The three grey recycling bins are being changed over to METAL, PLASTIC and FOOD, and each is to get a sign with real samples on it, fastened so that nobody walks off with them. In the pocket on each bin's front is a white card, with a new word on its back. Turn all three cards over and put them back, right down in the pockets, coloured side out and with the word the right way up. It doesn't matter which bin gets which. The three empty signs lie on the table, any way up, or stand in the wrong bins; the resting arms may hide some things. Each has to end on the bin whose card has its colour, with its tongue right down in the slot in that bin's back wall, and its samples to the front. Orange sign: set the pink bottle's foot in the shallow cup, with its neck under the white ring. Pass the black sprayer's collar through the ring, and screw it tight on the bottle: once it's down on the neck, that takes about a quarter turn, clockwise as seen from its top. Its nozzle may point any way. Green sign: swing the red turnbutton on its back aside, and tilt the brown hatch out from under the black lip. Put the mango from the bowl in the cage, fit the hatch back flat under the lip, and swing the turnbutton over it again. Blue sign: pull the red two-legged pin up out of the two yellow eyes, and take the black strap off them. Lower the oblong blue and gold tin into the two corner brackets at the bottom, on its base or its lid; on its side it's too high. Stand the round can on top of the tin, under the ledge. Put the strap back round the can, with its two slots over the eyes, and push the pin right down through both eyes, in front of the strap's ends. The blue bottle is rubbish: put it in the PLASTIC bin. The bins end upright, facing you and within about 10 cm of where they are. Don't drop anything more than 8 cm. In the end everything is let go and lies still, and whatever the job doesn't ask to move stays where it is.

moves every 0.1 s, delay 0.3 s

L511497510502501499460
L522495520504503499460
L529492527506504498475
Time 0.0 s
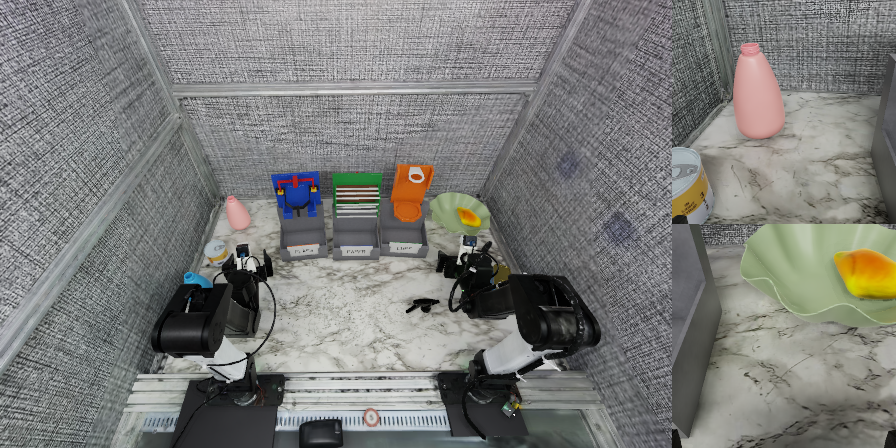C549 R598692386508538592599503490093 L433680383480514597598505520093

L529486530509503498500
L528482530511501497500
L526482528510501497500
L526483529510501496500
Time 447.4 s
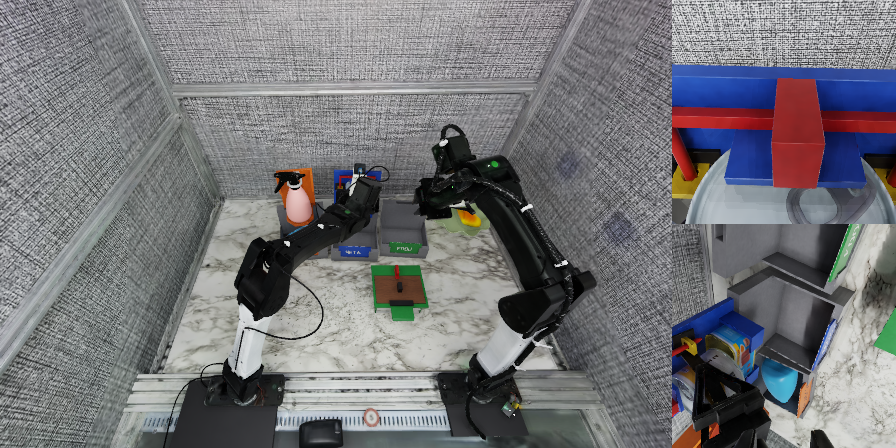C549 R558635385472583547508551415025 L521652421506540591600498495082

L497507494
L497507494
L497507494
L497507494
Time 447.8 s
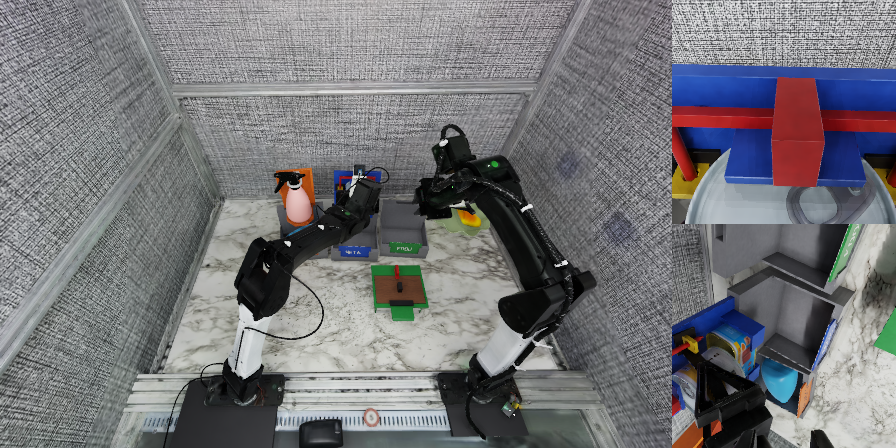C549 R558635385472583547508551415025 L521652421506539592600497495082

L497506494497501502490
L498506494497501502490
L498506495497501502490
L498505495497500502490
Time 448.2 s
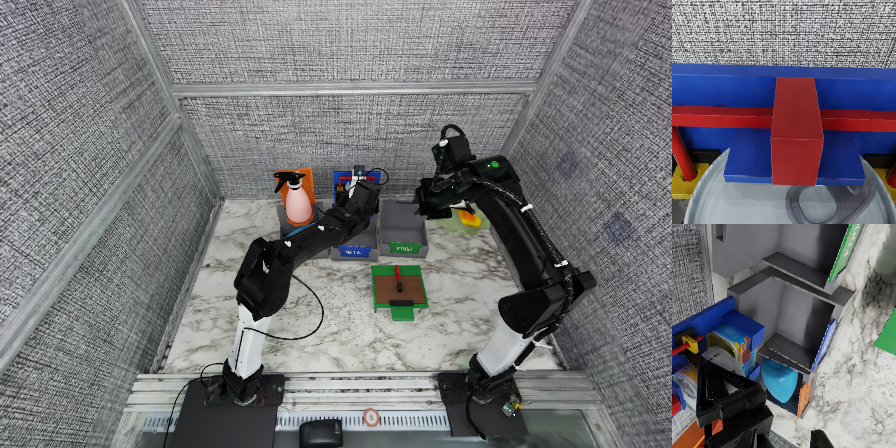C549 R558635385472583547508551415025 L521652421506538592600497495082

L498505497497500502490
L498505497497500502490
L499505497497500502490
R499509497499493497500 L499502499499500501490
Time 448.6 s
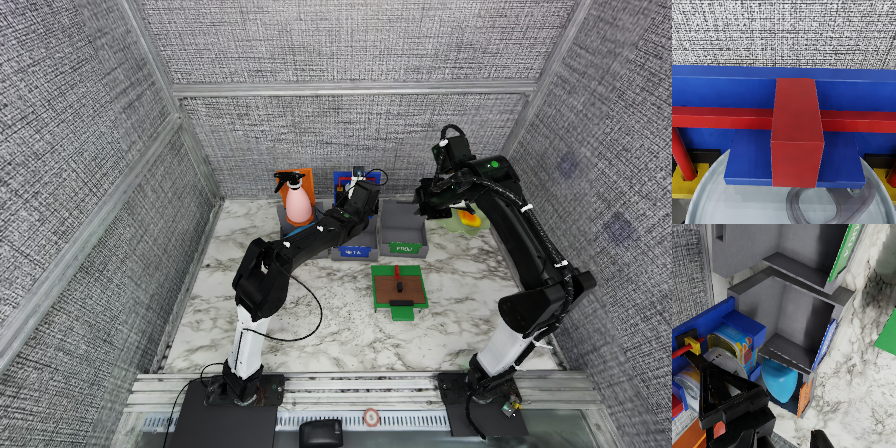C549 R558635385472583547508551415025 L520652421506538592600497494082

R498518495498486493500 L499500501501500500490
R496526493497480491500 L499500501501500500514
R494530491496476490500 L499500501501500500512
R493531490495474490500 L500496492500500500511
R492532490495473490500 L500504482498500502500
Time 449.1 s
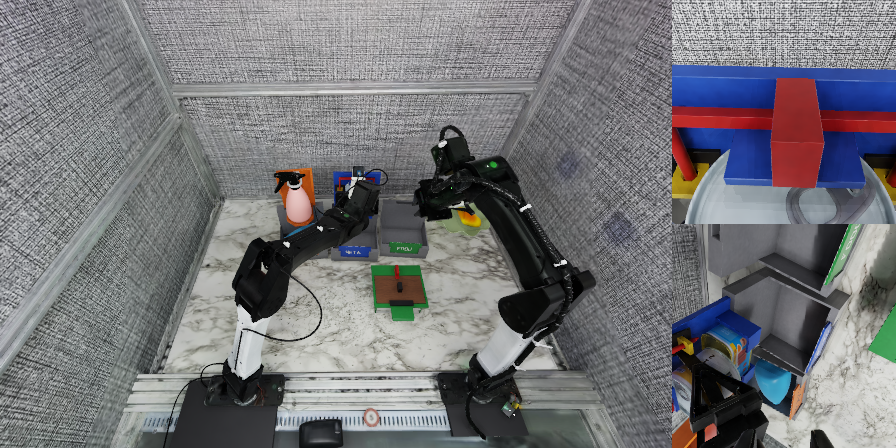C549 R558639385473586543520549415025 L520651420507537593600496494087

R493533489495473489500 L501519476494500505500
R492534487494472489500 L502530472492500507500
R492533486494472489500 L504532472491501507500
R492533486494472490500 L502532472490500508500
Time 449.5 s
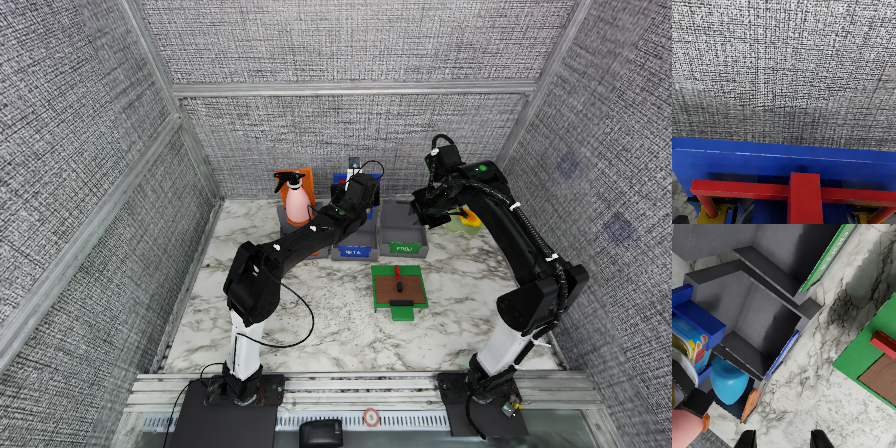C549 R557646384473590536540544420025 L518639417508530595599490495092

R493534485493472490500 L494529475492499506500
R494534485493472490500 L487527478493499505500
R494532485493474490500 L475526486496498502500
R494530485493476490500 L468521494500497499500
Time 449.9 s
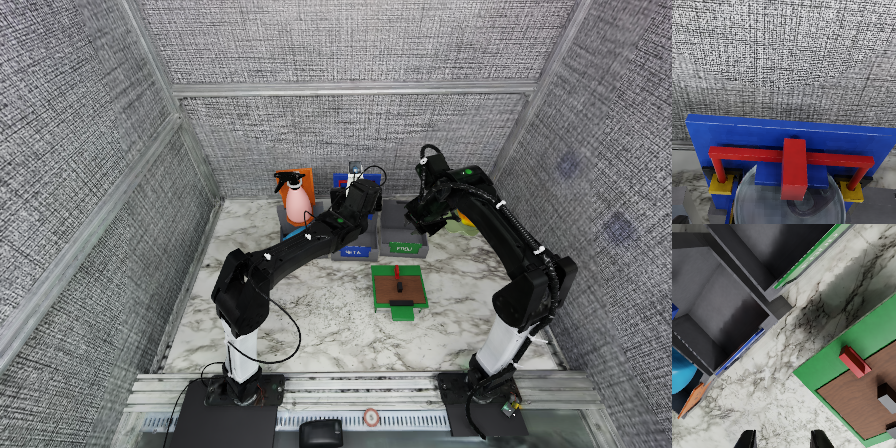C549 R554655382476594524565534432025 L518636407508529595599489494092

R496525486494479492500 L470520500501497498500
R498526486494479491500 L481523505
R500529486494477490500 L497527506496500503500
R499532485494475488500 L506533505493502505500
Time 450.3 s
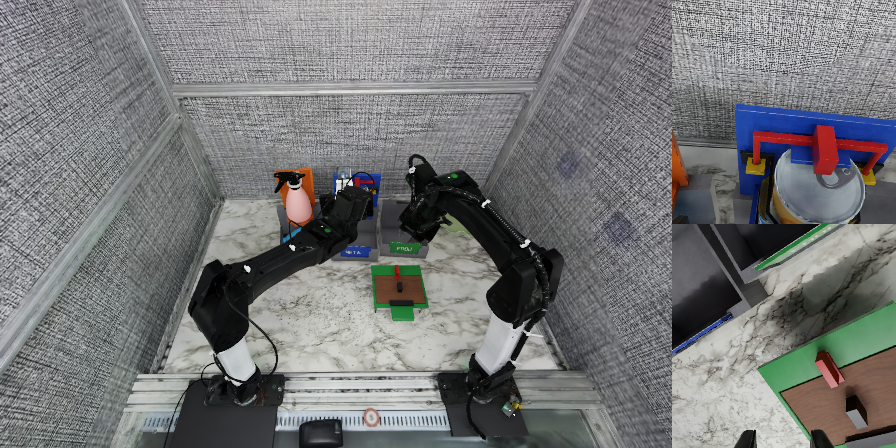C549 R551663380479596516580526447025 L507632403506522597599484498092

R498535485493474487500 L507538504491502507500
R500526488495481491500 L507540504491502507500
R501523489495482491500 L507540504491502507500
R502520490496484492500 L507539504491502507500
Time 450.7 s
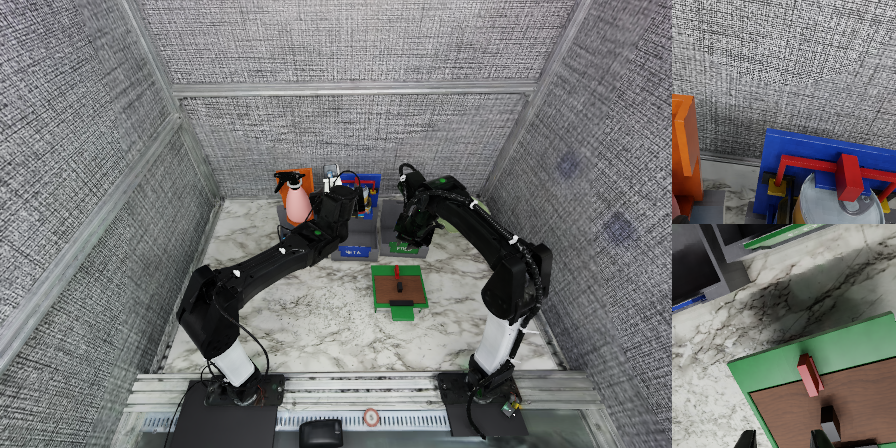C549 R549671377486599508592516464025 L505629403506519598598481498092

R500521490496483492500 L506533504492502506500
R500518490495487494500 L504524502494502505500
R501517492496489494500 L501512501497501503500
R501515493496490495500
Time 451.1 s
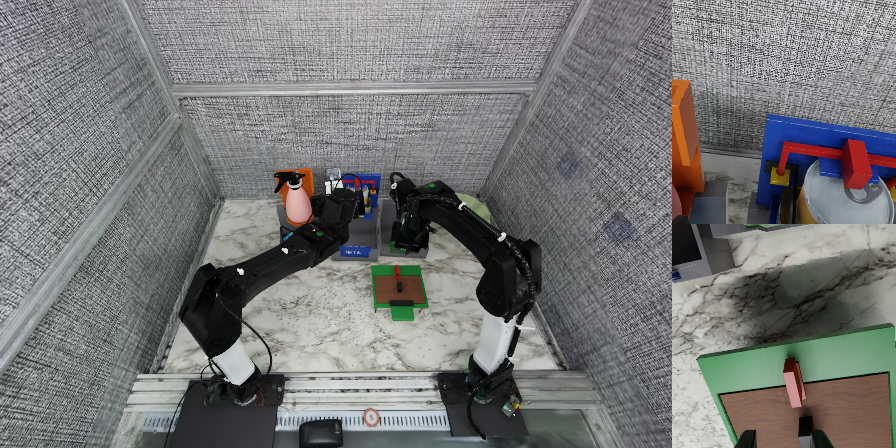C549 R549675376491599505597510476025 L507636404506524597599485497092

R501515492496490495500 L499498501
R500516491496490495500 L499498501
R501517490496490494500 L499498501
R501516491496490495500 L499498501
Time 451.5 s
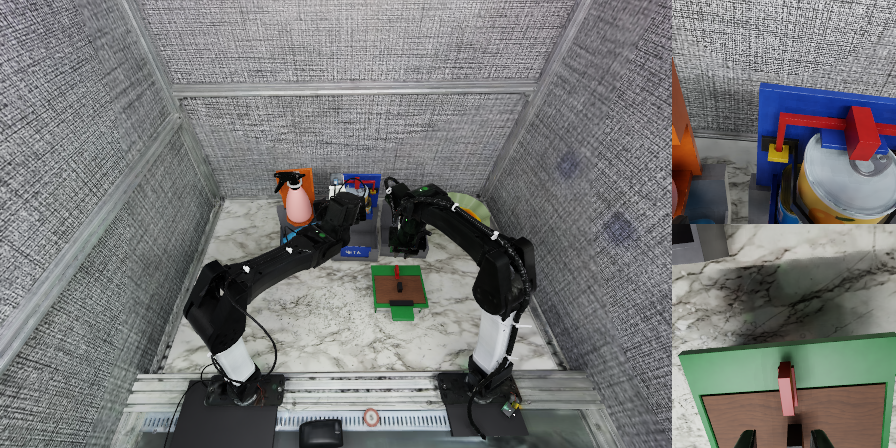C549 R548678375495600503599506486025 L507640404507528596599487497092

R501513492496492496500 L499498501
R502510493496495497500
R502508493497497498500
R501507493497497498500 L500498500
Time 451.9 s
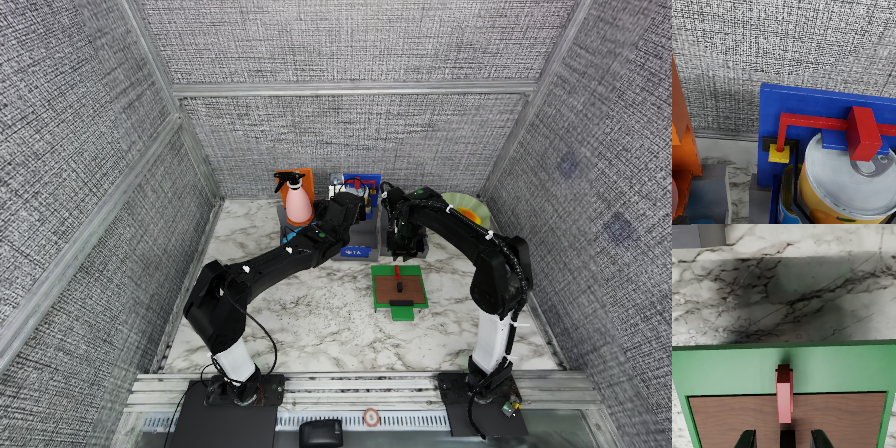C549 R547680374498600501600503492025 L507640404507528596599487497092

R501507493497498498500 L500498500
R501507492496498498500 L500498500
R502506493497498498500 L500498500
R502504495497499499500
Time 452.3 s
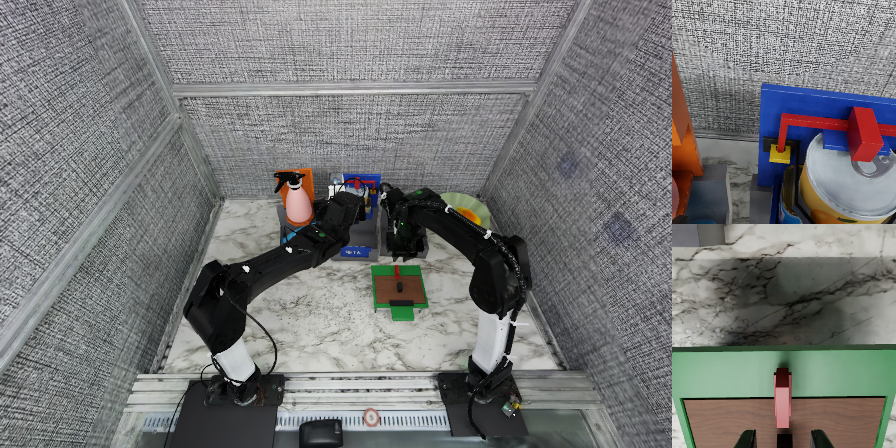C549 R548681374498600501600502494025 L507640404507528596599487497092

R501502497 L500498500
hold
hold
hold
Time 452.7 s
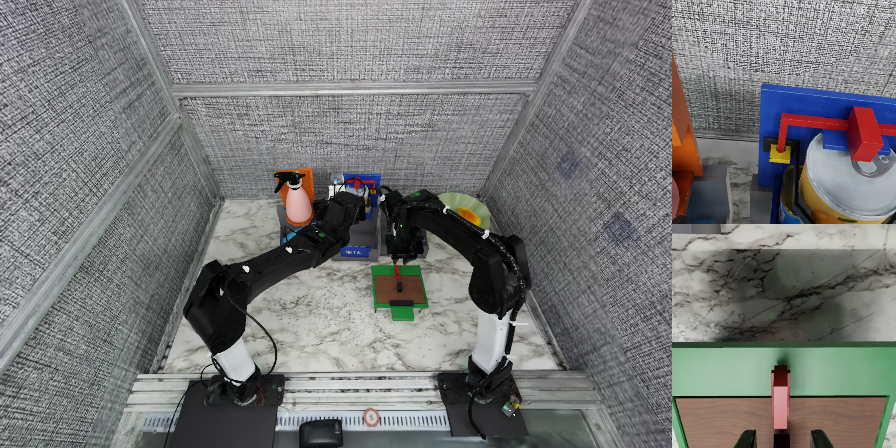C549 R548682373499600499600501495025 L507640404507528596599487497092

hold
hold
hold
hold
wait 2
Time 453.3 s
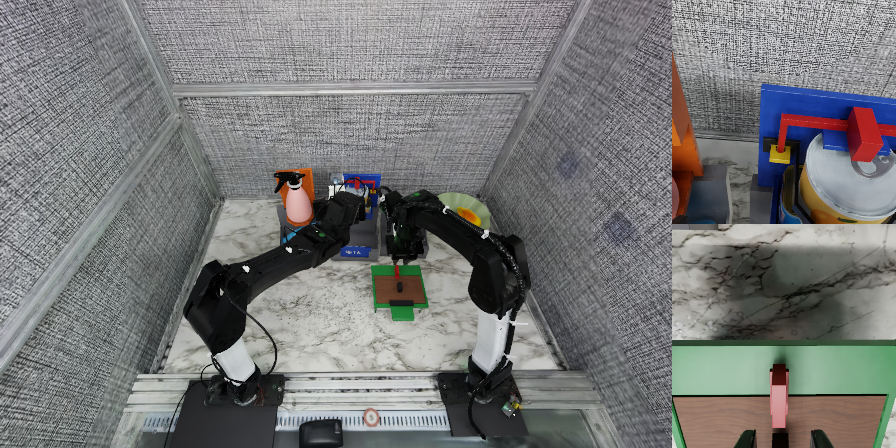C549 R548683372500600499600500495025 L507640404507527596599487497092

R499507501
R499514501
R499519501
R499515502
R497512504
R497510504
R498512503
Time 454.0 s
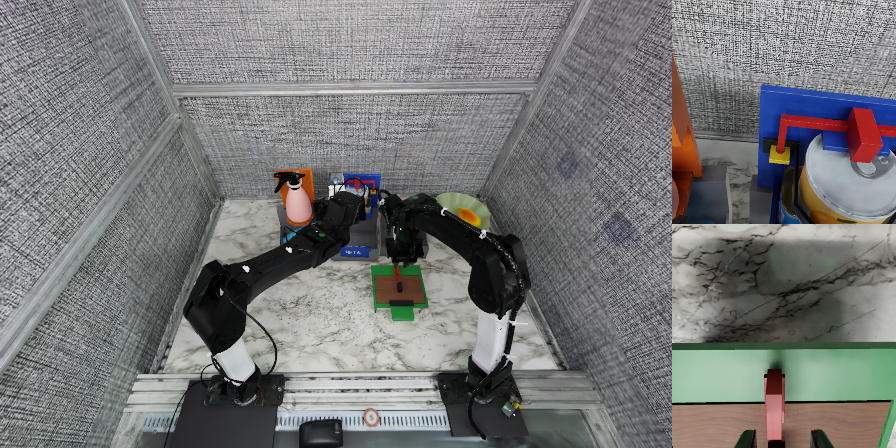C549 R548687372501600497600499495025 L507640404507527596599487497092

R498512503
R498511503
R498511503
R498510503
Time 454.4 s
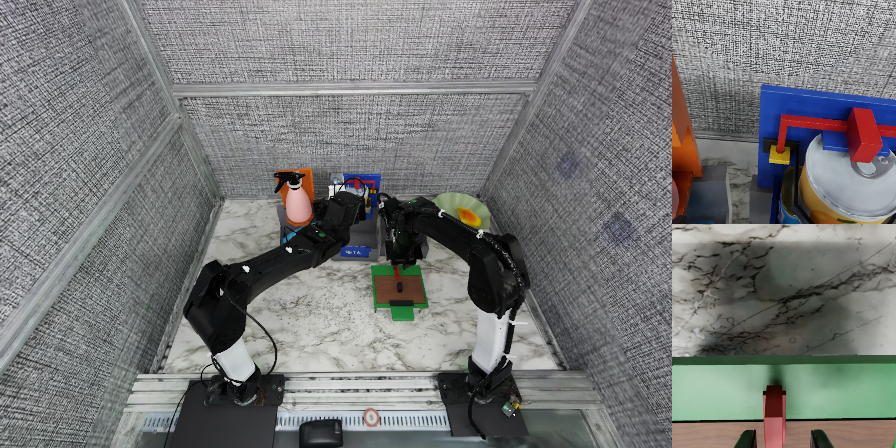C549 R548689372501600497600499495025 L507640404507527596599487497092

R498507503
R498504503
R498503502
R499503501
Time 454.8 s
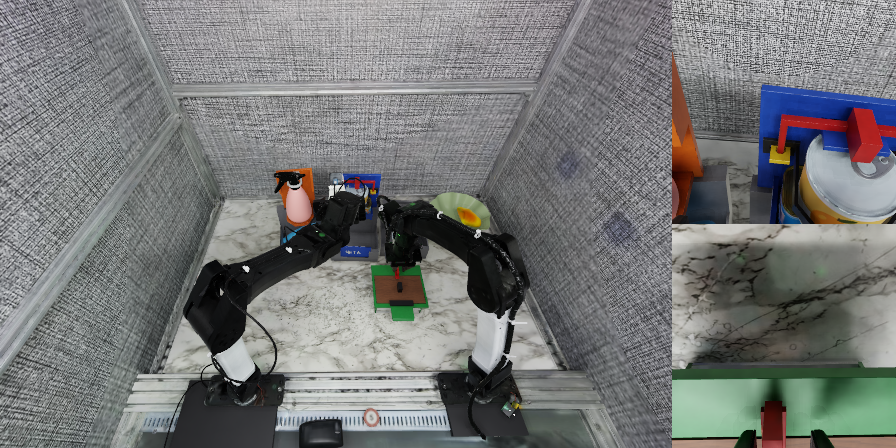C549 R548692372500600498600499495025 L507640404507527596599487497092

R499502501
hold
hold
R500500500500500500495
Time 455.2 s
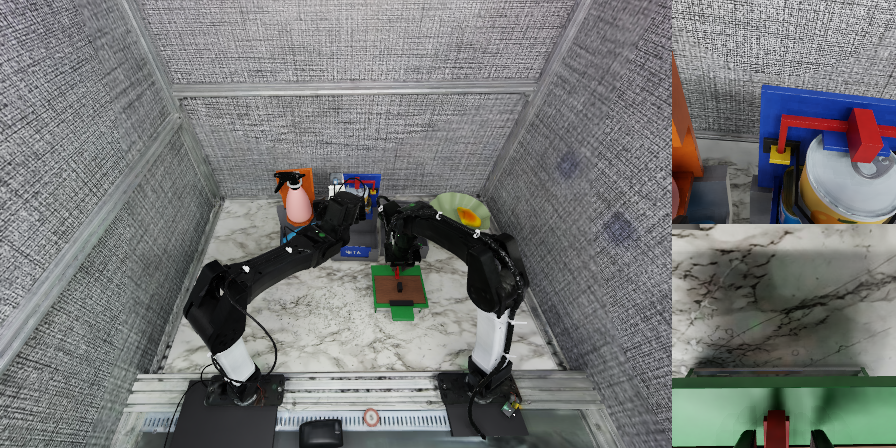C549 R548692372500600498600500495025 L507640404507527596599487497092

R500500499500500500495
R500500499500500500490
R500500499500500500490
R500499500500500500491
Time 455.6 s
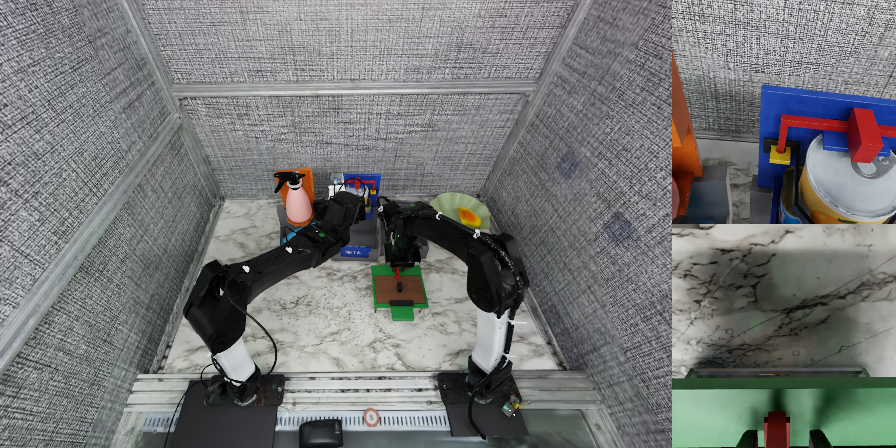C549 R548692372500600498600500495021 L507640404507527596599487497092

R500499500500500500494
R501499500501500500495
R501499500501500499495
R501499500501500499495
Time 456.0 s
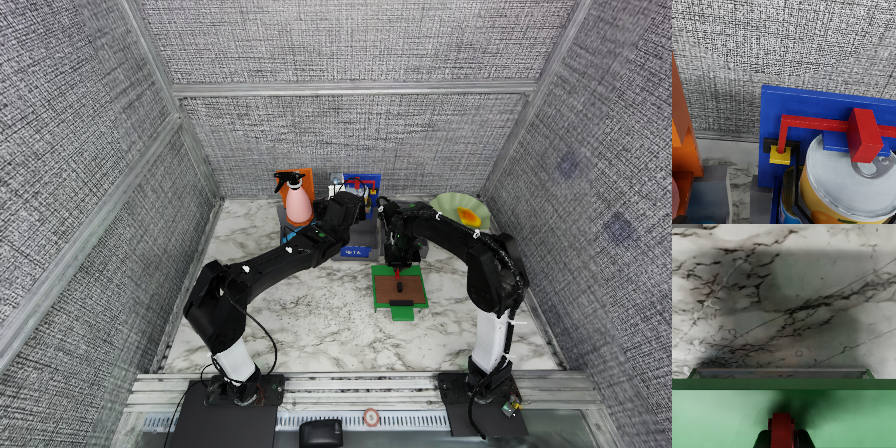C549 R547693373499600498600501495008 L507640404507527596599487497092

R501499500500500499495
R501499500500500499505
hold
hold
hold
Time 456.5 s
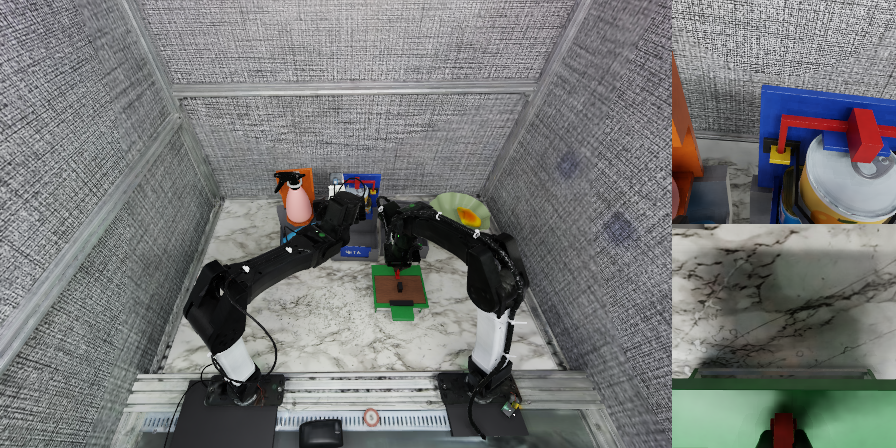C549 R547693373499600498600501495008 L507640404506527596599487497092

R501500500
hold
R501500500501478499500
R501500500501456499500
R501500500501437499500
R501500500501427499500
R501500500501422499500
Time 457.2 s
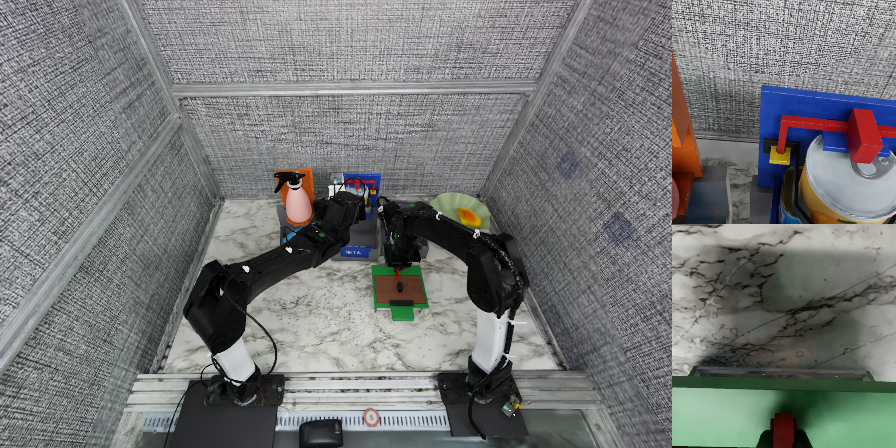C549 R547693372499600498599501516008 L507640404507527596599487497092

R501500500501420499500
R501500500501419499500
R501500500502419499500
R501500500501440500500
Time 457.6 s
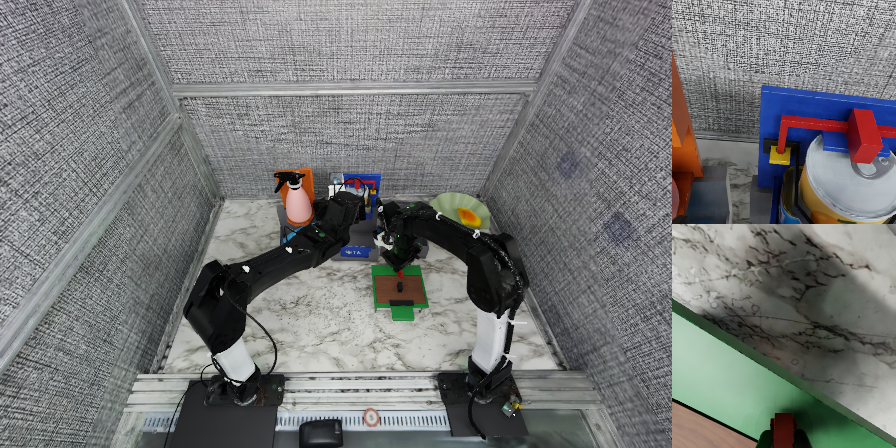C549 R547693370500600498571501570008 L507640404507527596599487497092

R501500500501462500500
R501500500501480500500
R501500500501490500500
R501500500501494501500
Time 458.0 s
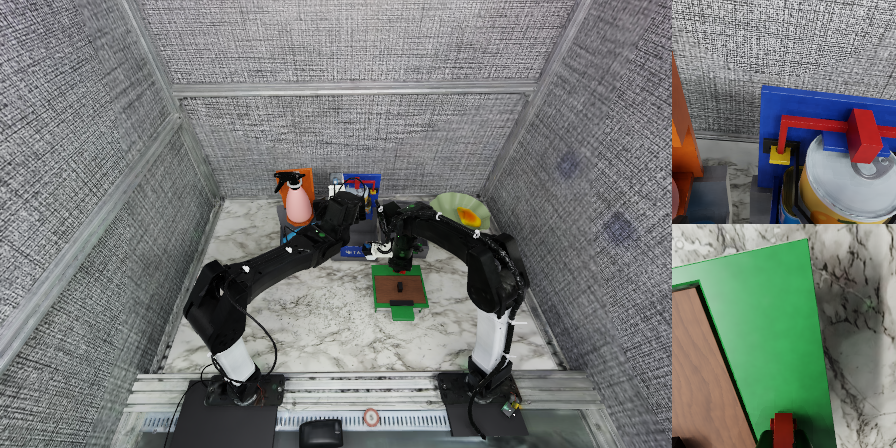C549 R547693369501600498517501599008 L507640404507527596599487497092

R502500500501496501500
hold
hold
hold
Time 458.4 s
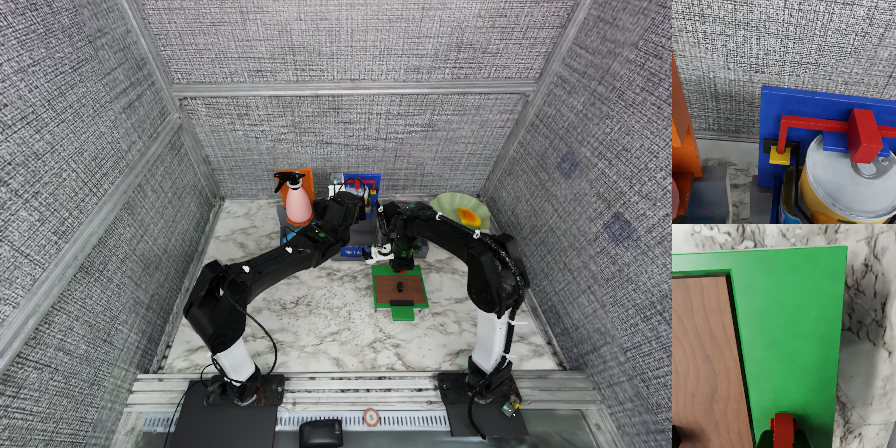C549 R547692368501600499508501600008 L507640404507527596599487497092

hold
hold
R499501499499501500519 L507506493497506503460
R500501499499501500519 L515512487494512507460
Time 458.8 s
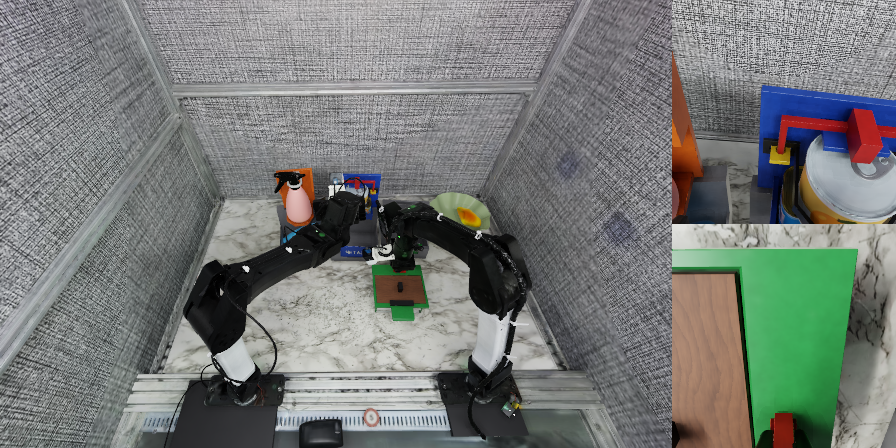C549 R548692368501600500506500600008 L507640404507527596599487497092

R500487500500501500513 L520518481491518511472
R501473501 L523523476489521513493
R513469508504505501500 L523524474489522514500
R525469515507509503500 L523527474489522514500
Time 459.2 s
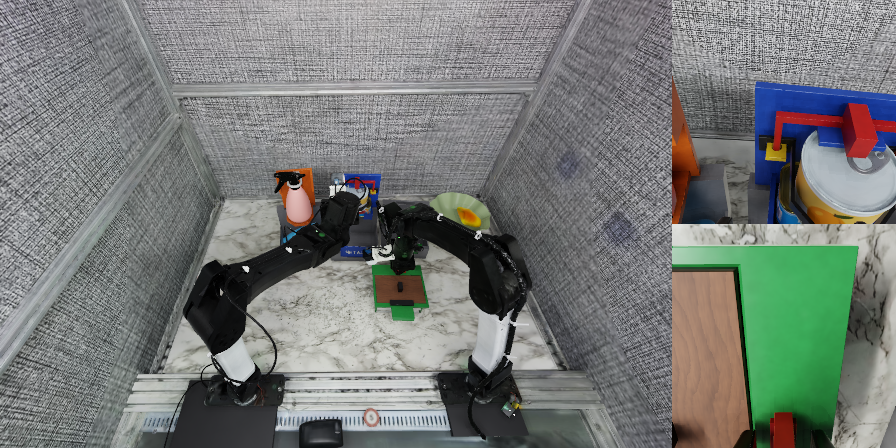C549 R548692368502600500506500600026 L510642402513531594599491490048

R531477514506510503500 L518527477490519513500
R535481515507511503500 L516528478490518512500
R534486516507511503500 L516527477490517512500
R534488517508511503500 L516526476490517512500
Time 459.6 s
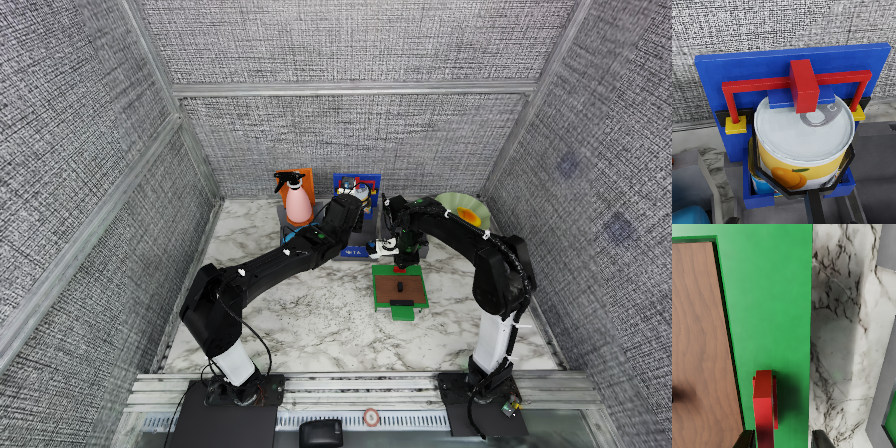C549 R554686372501600505514495599026 L516645398524539589597499475047

R536486521510512503500 L516525476490517512500
R536485523511512504500 L516523476490518511500
R534484524512511504500 L516521478491517510500
R535485525512512504500 L518519478491517510500
